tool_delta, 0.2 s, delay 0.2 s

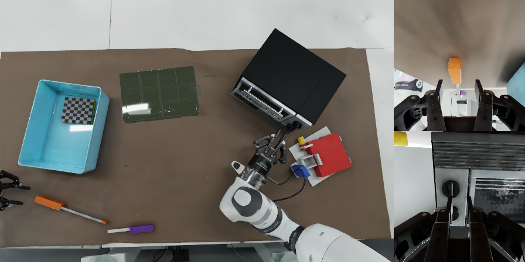R 315 774 99, 60 2 80, -80 3 60, 22. L -617 811 -120, 68 68 -27, 33 5 94, 51. Camera 877, 1 99 14, 100 -1 0

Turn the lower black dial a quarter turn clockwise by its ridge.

R507488493499497503501 L500500500500500500499
